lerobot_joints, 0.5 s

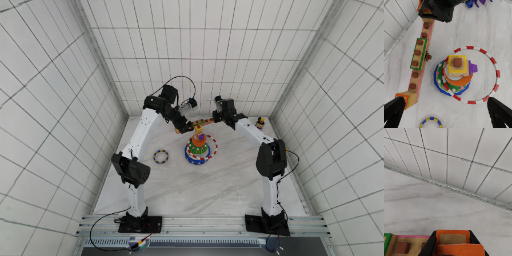R joints 27 123 109 -21 2 -1, 576 -90 206, 78 26 -57, 34 -94 3, 31. L joints -20 112 130 -77 24 35, 397 84 317, 31 -55 -78, -88 -47 -1, 92. Camera -129 61 893, 65 0 -76, 0 -100 0
{"right_j1.pos": 26.9, "right_j2.pos": 122.8, "right_j3.pos": 108.9, "right_j4.pos": -21.1, "right_j5.pos": 2.3, "right_j6.pos": -0.9, "right_grip.pos": 33, "left_j1.pos": -20.3, "left_j2.pos": 111.5, "left_j3.pos": 130.3, "left_j4.pos": -77.3, "left_j5.pos": 24.1, "left_j6.pos": 34.9, "left_grip.pos": 99}

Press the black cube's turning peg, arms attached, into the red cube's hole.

{"right_j1.pos": 29.3, "right_j2.pos": 117.6, "right_j3.pos": 110.5, "right_j4.pos": -23.0, "right_j5.pos": -2.5, "right_j6.pos": -1.8, "right_grip.pos": 0, "left_j1.pos": -20.3, "left_j2.pos": 112.2, "left_j3.pos": 131.3, "left_j4.pos": -77.6, "left_j5.pos": 24.3, "left_j6.pos": 35.2, "left_grip.pos": 100}
